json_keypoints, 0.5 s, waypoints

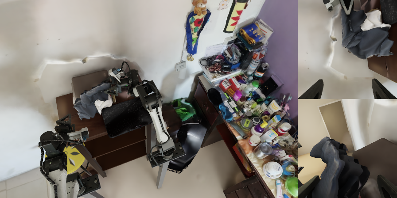R 467 -42 693, 8 100 4, 96 -7 -26, 93. L 263 172 768, 86 -44 -25, -23 11 -97, 76. Camera -297 -27 1678, 50 -20 -84, -36 -93 0
{"right": {"points": [456.5, -161.4, 688.5, 412.2, -37.9, 707.7, 521.1, -45.9, 678.9]}, "left": {"points": [160.0, 225.1, 799.0, 252.4, 177.6, 722.2, 274.2, 166.8, 814.7]}}

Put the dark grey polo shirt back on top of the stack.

{"right": {"points": [460.2, -157.5, 683.3, 419.0, -36.1, 699.5, 512.0, -39.3, 676.5]}, "left": {"points": [160.0, 225.2, 798.9, 252.3, 178.0, 721.6, 274.4, 167.1, 815.1]}}
